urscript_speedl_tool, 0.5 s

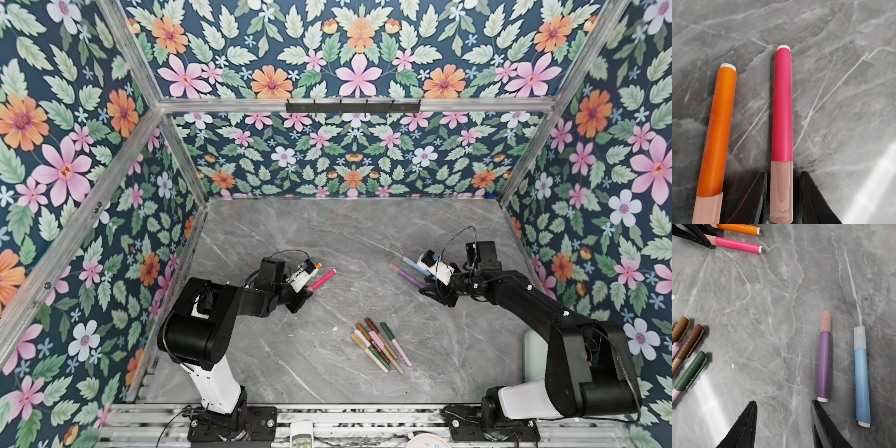R 247 799 432, -60 72 36, 53 1 85, 42. L -98 888 462, 52 72 46, 66 0 -75, 23. Camera 903, -1 77 64, 100 1 0

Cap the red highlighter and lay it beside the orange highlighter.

speedl(in_tool([-0.001, 0.001, -0.001, 0.00, 0.00, 0.00]), a=5) # right
rq_move(139) # right
speedl(in_tool([0.022, -0.001, -0.018, 0.02, 0.03, 0.02]), a=5) # left
rq_move(90) # left
